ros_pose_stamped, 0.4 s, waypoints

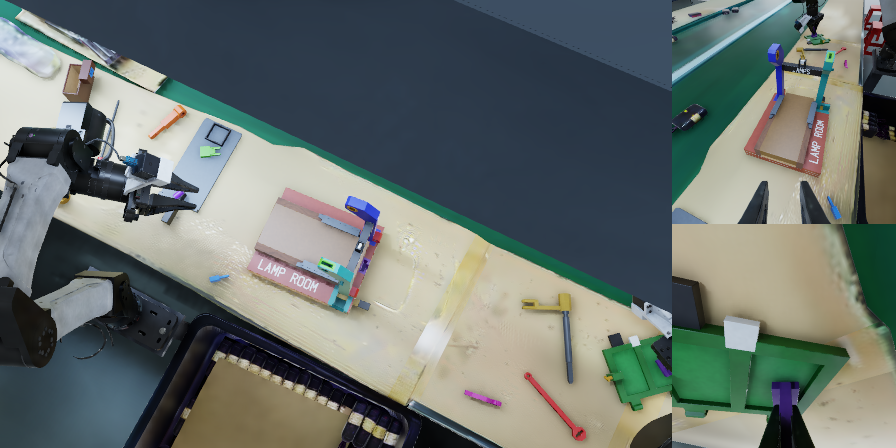R 366 -537 34, -16 -21 -96, 81 -59 0, 7. L 209 309 215, 34 -84 -41, -93 -37 0, 25. Camera 64 -26 1053, 24 12 -96, 45 -89 0
right_pose: {position: {x: 0.3660, y: -0.5368, z: 0.0340}, orientation: {x: 0.882, y: 0.451, z: -0.121, w: 0.060}}
right_gripper: {position: 0.0075}
left_pose: {position: {x: 0.2093, y: 0.3087, z: 0.2149}, orientation: {x: 0.697, y: -0.469, z: 0.449, w: 0.304}}
left_gripper: {position: 0.0249}

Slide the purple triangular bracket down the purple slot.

right_pose: {position: {x: 0.3614, y: -0.5279, z: 0.0840}, orientation: {x: 0.883, y: 0.450, z: -0.121, w: 0.059}}
right_gripper: {position: 0.0000}
left_pose: {position: {x: 0.2095, y: 0.3088, z: 0.2153}, orientation: {x: 0.698, y: -0.470, z: 0.447, w: 0.304}}
left_gripper: {position: 0.0255}
